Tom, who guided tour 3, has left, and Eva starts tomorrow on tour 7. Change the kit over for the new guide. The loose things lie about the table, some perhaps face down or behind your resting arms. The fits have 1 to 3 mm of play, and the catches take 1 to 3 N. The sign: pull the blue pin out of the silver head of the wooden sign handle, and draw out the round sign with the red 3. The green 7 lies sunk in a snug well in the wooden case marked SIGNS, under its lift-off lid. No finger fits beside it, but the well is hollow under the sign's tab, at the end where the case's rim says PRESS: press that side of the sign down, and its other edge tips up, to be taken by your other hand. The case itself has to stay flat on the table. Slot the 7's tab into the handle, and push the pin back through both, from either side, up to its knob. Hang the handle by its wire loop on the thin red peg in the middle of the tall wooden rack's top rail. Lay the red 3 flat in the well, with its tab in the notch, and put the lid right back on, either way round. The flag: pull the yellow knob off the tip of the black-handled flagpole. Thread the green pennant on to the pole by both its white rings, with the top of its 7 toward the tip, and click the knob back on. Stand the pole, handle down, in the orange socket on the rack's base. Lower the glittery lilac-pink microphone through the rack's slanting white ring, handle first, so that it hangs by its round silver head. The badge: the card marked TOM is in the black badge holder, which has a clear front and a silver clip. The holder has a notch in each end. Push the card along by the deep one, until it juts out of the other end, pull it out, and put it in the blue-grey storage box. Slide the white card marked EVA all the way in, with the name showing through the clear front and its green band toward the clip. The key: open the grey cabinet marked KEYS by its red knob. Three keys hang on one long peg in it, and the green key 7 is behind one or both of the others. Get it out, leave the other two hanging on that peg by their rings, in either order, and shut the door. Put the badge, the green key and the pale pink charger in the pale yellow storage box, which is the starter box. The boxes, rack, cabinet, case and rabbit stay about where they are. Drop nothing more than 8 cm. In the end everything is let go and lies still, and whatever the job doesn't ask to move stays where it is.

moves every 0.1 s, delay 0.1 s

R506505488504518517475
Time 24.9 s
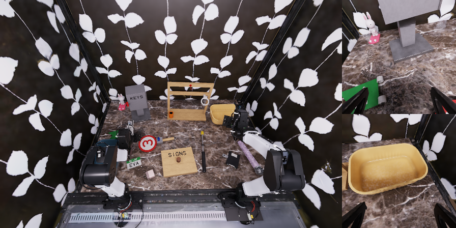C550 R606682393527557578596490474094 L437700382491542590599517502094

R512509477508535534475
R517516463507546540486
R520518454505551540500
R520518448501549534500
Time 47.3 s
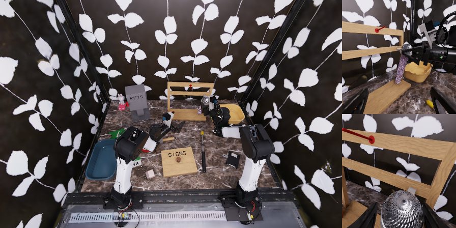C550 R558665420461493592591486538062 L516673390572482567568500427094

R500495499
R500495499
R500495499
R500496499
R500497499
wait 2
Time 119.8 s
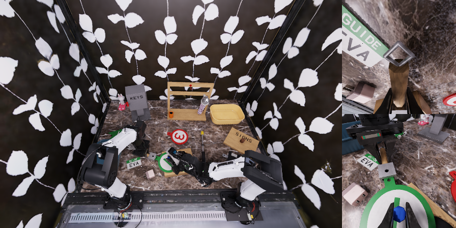C550 R498697332425545549555501583016 L466708340520598494532499595020

R501502499 L505499498
R501502499 L503499499
R501502499
R501502499
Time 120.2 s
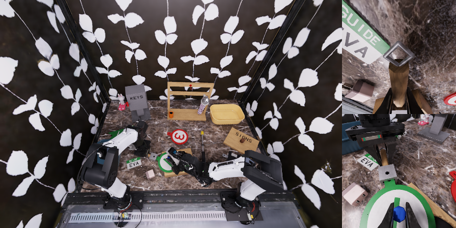C550 R498697332425545549555501583016 L468708340520598494532500595020

R501502499
R501502500
R501502500
R501502499
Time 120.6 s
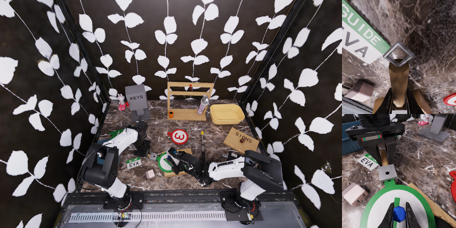C550 R498697332425545549555501583016 L468708340520598494531500595020

R501502499
R501502499 L504499498
R501502500 L508499497
R501502500 L511499496
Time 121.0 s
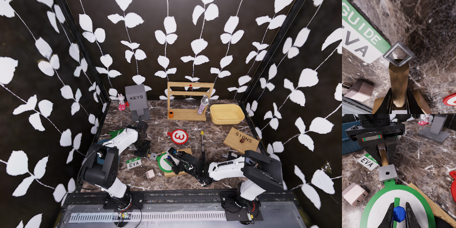C550 R498697332425545549555501583016 L469708340520598493531500595020

R501502500 L511499496
R501502499 L507499498
R501502499 L503499499
R501502499 L503499499
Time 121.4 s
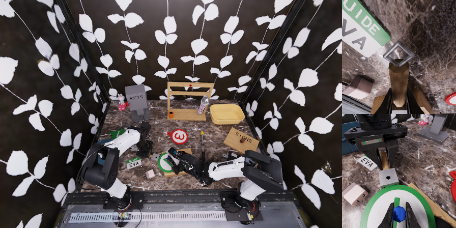C550 R498697332425545549555501583016 L471708339519598494530500595020

R501502499 L503499500
R501502499 L502499500
R501502500 L503499500
R501502500 L503499500
R501502500 L502499500
R501502499 L502500499
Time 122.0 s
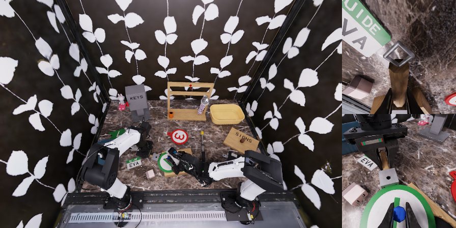C550 R498697332425545549555501583016 L471708339519598494530500595020

R501502499 L502500500
R501502499 L502500500
L502500500
R501502500 L502500500
R501502500 L502500500
R501502499 L502500500
R501502499 L502500500
R501502499 L502500500
R501502500 L502500500
R501502500 L502500500
R501502500
R501502499
R501502499
R501502500
R501502500
R501502500
R501502499
R501502499
R499496500 L501500500
R498490502 L500500500
R497485502
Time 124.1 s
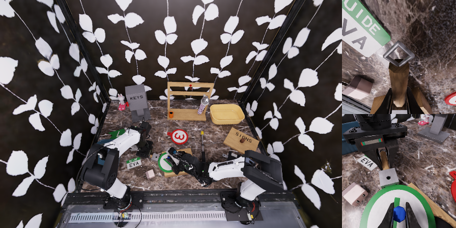C550 R498697332426546549555501583016 L471708339519598494530500595020

R497481502
R495475502
R493470504 L498501500
R492469505503500505490 L496501501
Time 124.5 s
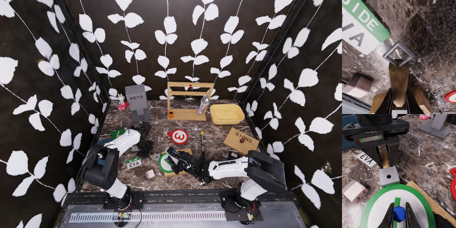C550 R498697332428552547555500584016 L472708339522597494530500595020

R491468505504500507490 L495501501
R491468506505500509490 L494501502
R491468506505500509490 L494501502501500503490
R491468506505501510490 L494501502501500503490
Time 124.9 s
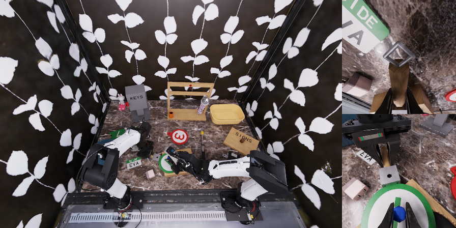C550 R498697331429554546554500584016 L473708338522597493531500595020

R491468506505501510490 L495501502
R491468506506501510490 L495501502
R491468507506501510490 L495501501
R491470507506501510490 L496501501
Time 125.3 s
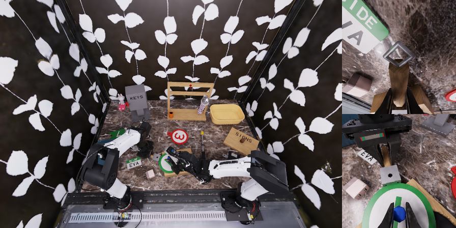C550 R498696331429553545554500584016 L472708339522597494531499595020

R491473507505501509490 L497501500
R492479506504501507490 L498500500
R494487504503501505490
R498493503502501502490
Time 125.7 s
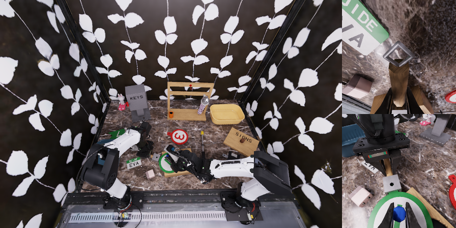C550 R496690332425547547554502584016 L472708339520598494531499595020

R500498502
R501501502
hold
hold
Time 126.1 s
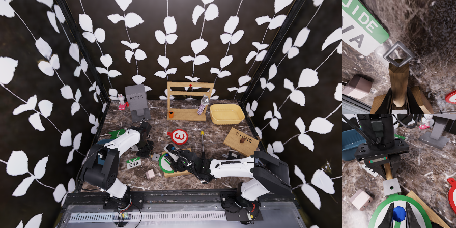C550 R496689333425546548554502584016 L472708339520598494531499595020

hold
hold
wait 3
R492502501 L501500499
R483503503500499500490
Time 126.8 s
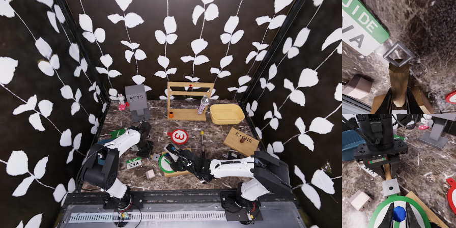C550 R495688333425545548555501584016 L472708339520598494531499595020

R476505506 L502500499
R474512506499498498490 L502500499
R476514504499498498490 L503500499
R476512503499498498490 L504500498
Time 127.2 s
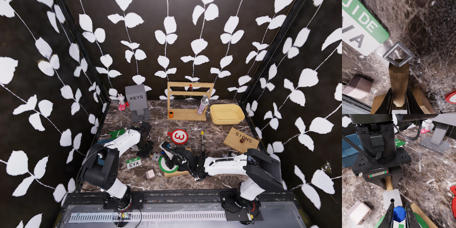C550 R488688336425544549555501584016 L472708339520598494531499595020

R480512502 L503500498
R483513501 L502500499
R491514499499498498490
R495513498499498498490
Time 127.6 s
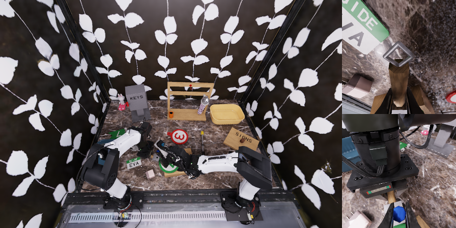C550 R482689338424544548554501584016 L472708338520598494531499595020

R497511496
R497510496
R498510496
R498510496
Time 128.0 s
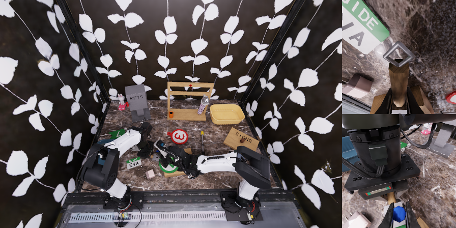C550 R482689338424544548554501584016 L472708338520598494531500595020

R498510496
R499507497
R499504497
hold
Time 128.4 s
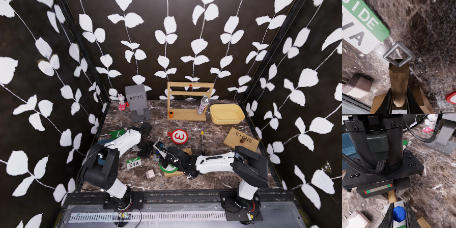C550 R482691337425545548554500584016 L472708338520598494531500595020

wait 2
R501502500
R501502500
R501503500
R500505499
R500507498
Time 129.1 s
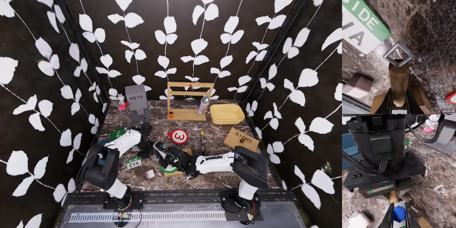C550 R481691337424545547553501585016 L472708338520598494531500595020

R500509497
R501509498
R502510499
R502510499
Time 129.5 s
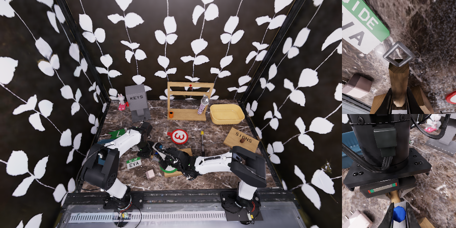C550 R481693336424545547553501585016 L472708338520598494531500595020

R502510499
R502510499
R503509499
R503507499
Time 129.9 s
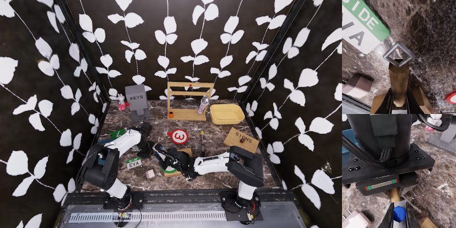C550 R481695336424545547552501585016 L472708338520598494531500595020

R503507499
R503507499
R503507499
R503507499
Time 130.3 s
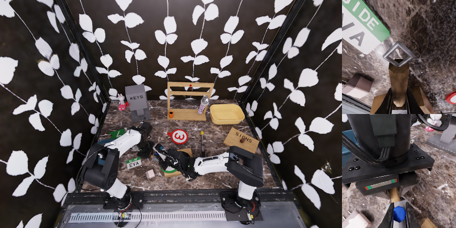C550 R481695336423544547552501585016 L472708338519598494531500595020

R503507500
R503507500
R503507499
R503506499
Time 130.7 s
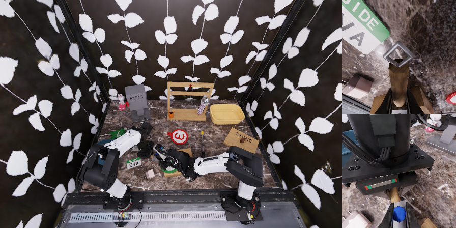C550 R481695336423544547553501585016 L472708338519598494531500595020

R502505500
hold
hold
hold
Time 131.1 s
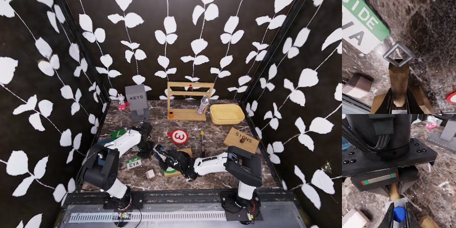C550 R481697336424545547553500585016 L473708338520598494531499595020

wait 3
R501499500 L501500500
L502500500
L503500499
R502499500 L503500499
R501500500 L503500499
R500501500 L503500499
R500504500 L502500500
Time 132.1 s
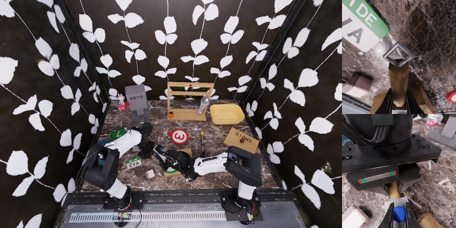C550 R482698336425547546553500585016 L474708338520598494532499595020

R501507500
R500509500500500501490
R501512500
R502514499499500498490
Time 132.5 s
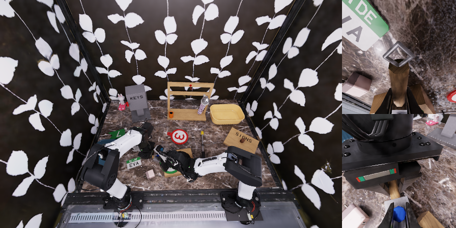C550 R482699336425547546553500585016 L474708338520598494531499595020

R504516499498500497490
R505518498498500496490
R505519498498500495490
R505519498498500495490
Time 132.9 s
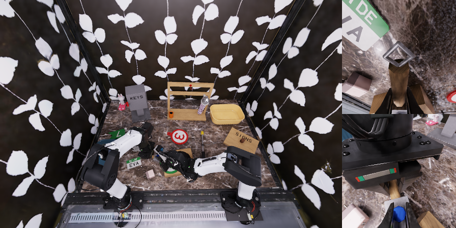C550 R482699336425547546553500585016 L474708338520598494531500595020

R505519498498500495490
R505518498498500496490
R505518498498500496490
R505516498498500496490
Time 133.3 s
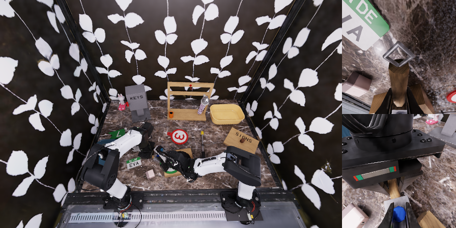C550 R482701336425548546553500585016 L474708338520598494531500595020

R505513498498500496490
R505512498498500496490
R505512498498500496490
R505512498498500496490
R505512498498500496490
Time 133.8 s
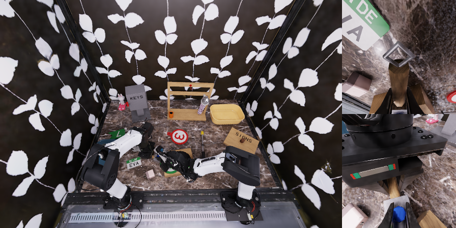C550 R482701336425547547553501585016 L474708338520598494531500595020

R502504499499500498490
R499497501499501500490
R499498501
R499498501
R499498501
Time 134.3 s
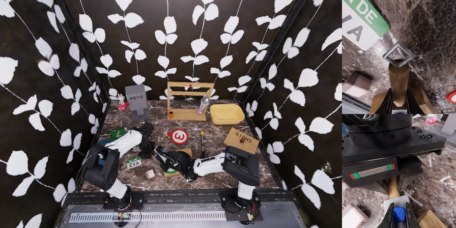C550 R482701336425547547553501584016 L474708338520598494531500595020

R499498501
R499498500500500499520
R499498500500500499520
R498497501500500500515
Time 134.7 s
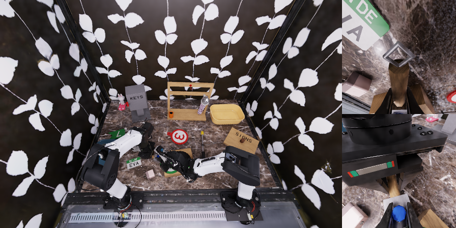C550 R482701335425548546553501585034 L474708338520598494531500595020

R499496503
R499496502
R499496501
R499496502
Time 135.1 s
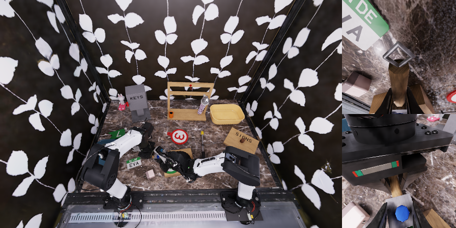C550 R482702335425549546553501585034 L474708338520598494531500595020

R499496502
R499496501
R499496501
R499496501
R499496501
R499496501
R499496501
R509496496
R519496491
R532495485
R540493481
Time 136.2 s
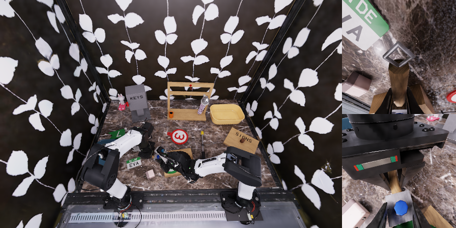C550 R487702333426549546553501585034 L474708338520598494531499595020

R545488479501498502500
R546477478503497505500
R548474475504495506500 L499501499
R546470475504494508500
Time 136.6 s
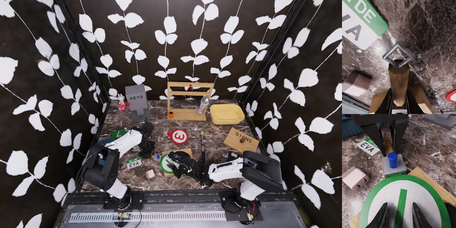C550 R506704326429555544553500585034 L474708338520598494531499595020

R543468475504493508505
R542468475504493508505
R523470484505494509500
R507475493505496509500
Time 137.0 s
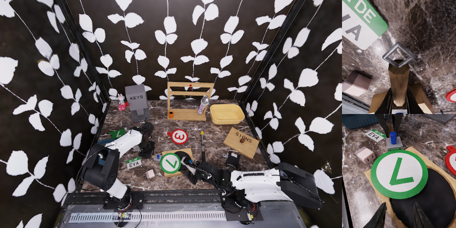C550 R522699318425552541549501587038 L474708338520598494531499595020

R495482500504497507500
R493482501504498507500
R491479502505498509500
R490478503505498509500
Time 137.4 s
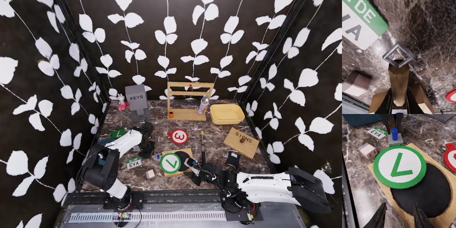C550 R524700317427555540548501588038 L474708338520598494531499595020

R490477503505498510500
R490477503505498510500
R490477503505498510500
R491478503505499509500
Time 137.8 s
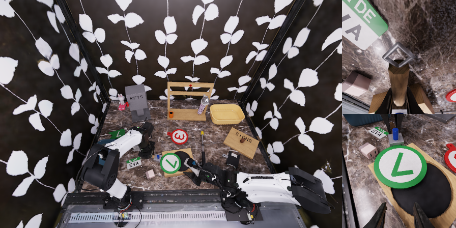C550 R523699317425553539547500588038 L474708338520598494531499595020

R492481503504500508500
R495487502503500506500
R497493501501500503500
R498497500
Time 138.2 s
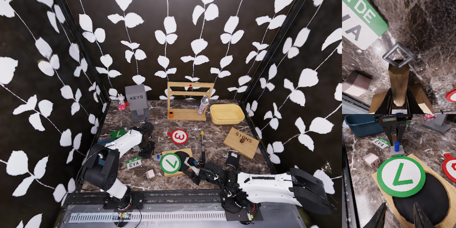C550 R521695318422547541546501589038 L474708338520598494531499595020

hold
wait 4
R532512505490505487500
R565524509481509474500
R575511516478511475500 L500493499
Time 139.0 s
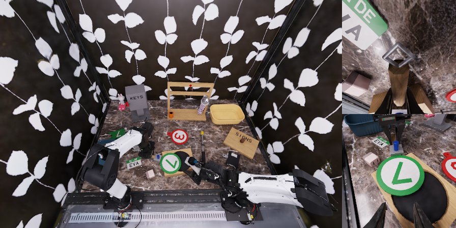C550 R528695321427553543551502586038 L474708338520598494531499595020

R570500513477508479500 L500486499
R563498507477502481500 L498473495498499501490
R559496503478498482500 L497460493497499501490
R559492508481499483500 L500449497500501501490
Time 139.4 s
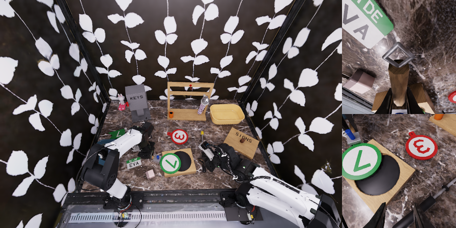C550 R549689335444569546567505574038 L473705337518598491531503595020

R558488515484501483500 L502443498502502501490
R558482525487507485500 L512440513512510502490
R557477533489511488500 L522438525521518503490
R536482526494508494500 L529436539531527507490
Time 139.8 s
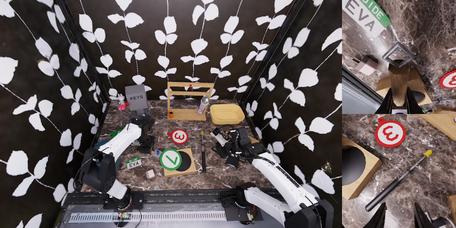C550 R569681348462581545577501563038 L477689341515599498539496592020

R516488516499505499500 L530434548538532510490
L526437552539535516490
R498501496 L523442554540536521490
R498500496 L529446557541534522490
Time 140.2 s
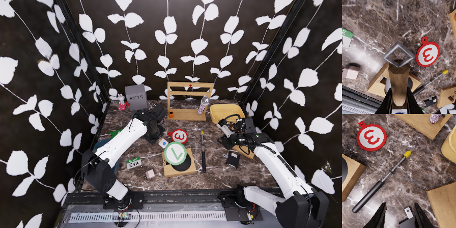C550 R574678353466581547581500559038 L487672353508596527570475567020

R498501496 L536446560543533520490
R498501496 L551434571551529514490
R498501496 L563420582558526507490
R498500496 L566415581561522505490
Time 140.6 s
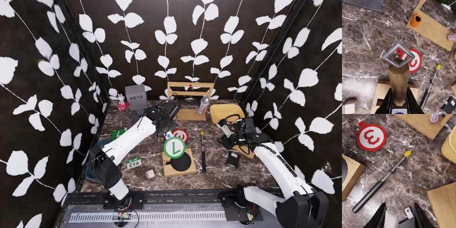C550 R574678353466581547581500559038 L499663367505583556593476527020

R498501496 L565412577562519504490
R498501496 L560416570562514505490
R499501497 L556420564561510505490
R499501498 L552446558555505507490
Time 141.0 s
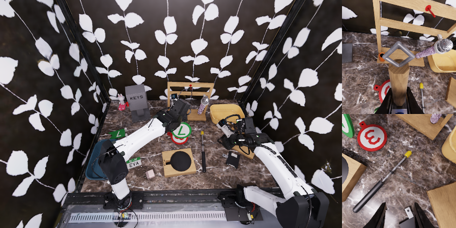C550 R573678353465581547580500560038 L517652386515551585598483493020

L550467553549503508490
L541487546535502505490
L531498539523502502490
L517488533515500497490
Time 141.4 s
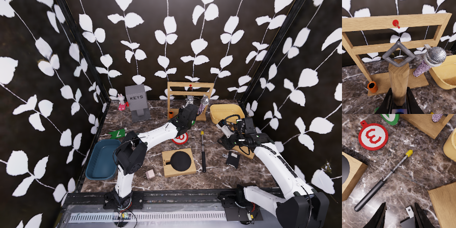C550 R573678352465582546580501560038 L531666400516533593598506481020

L509473533512498492490
L506457535513498488490
L502452537513497486490
L502454536512498487490
